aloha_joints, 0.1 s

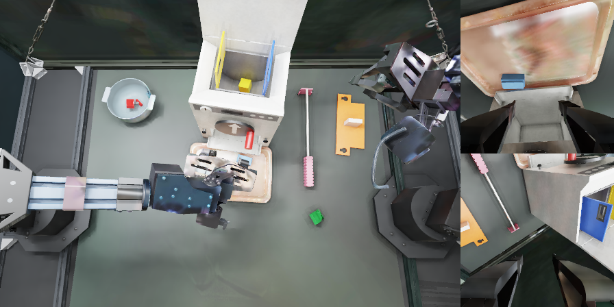R joints -33 -32 24 -11 63 -99, 212 -223 278, 37 41 -83, 26 81 52, 35. L joints 2 20 10 35 59 90, 123 18 77, 46 -10 -88, 25 97 3, 54. Camera -5 0 703, 22 2 -98, 1 -100 -1
[0.043, 0.343, 0.167, 0.606, 1.021, 1.579, 0.98, -0.580, -0.567, 0.422, -0.189, 1.101, -1.730, 0.64]

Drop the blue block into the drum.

[0.015, 0.438, 0.055, 0.650, 1.019, 1.551, 0.99, -0.580, -0.567, 0.422, -0.189, 1.101, -1.730, 0.66]
